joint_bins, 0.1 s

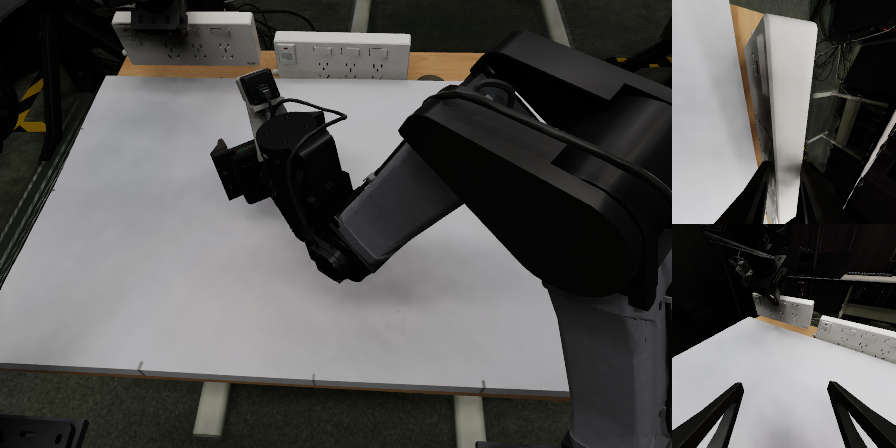R joints 50 116 51 52 20 4, 372 53 100, 85 48 -22, 50 -87 1, 91. L joints -11 142 136 -51 -6 -100, 601 208 109, 54 0 -84, 84 0 54, 32. Camera -76 -89 552, 57 6 -82, 6 -100 -4

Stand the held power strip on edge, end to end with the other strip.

128 128 128 128 128 128 255 128 128 125 130 127 128 0
